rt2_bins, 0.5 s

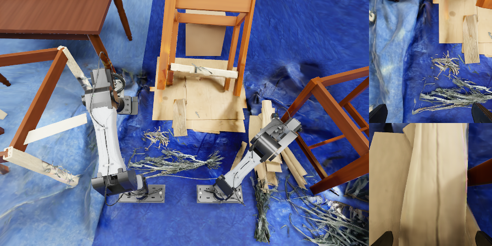R 324 -492 70, 51 -15 -85, -5 -99 14, 91. L 276 228 398, 47 1 -88, 1 -100 0, 92. Camera -180 -21 1079, 49 1 -87, 1 -100 0

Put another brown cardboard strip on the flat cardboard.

0 128 126 119 127 127 128 3 128 128 128 128 128 128 0
